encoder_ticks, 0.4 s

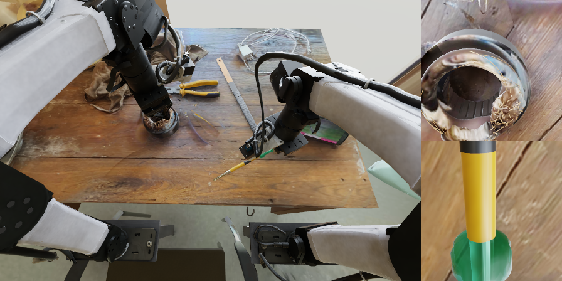R joints 11 92 60 -63 -2 -108, 244 -179 58, -7 2 -100, 87 49 -5, 22. L joints -17 102 90 -76 1 41, 325 131 141, 6 -3 -100, -84 -54 -3, 67. Camera 54 -14 559, 38 1 -92, 2 -100 -1
2168,3091,2729,1337,2028,818,22,1854,3203,3078,1186,2060,2511,67

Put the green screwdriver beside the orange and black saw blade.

2156,3138,2881,1273,2032,974,0,1861,3153,2980,1225,2085,2471,67
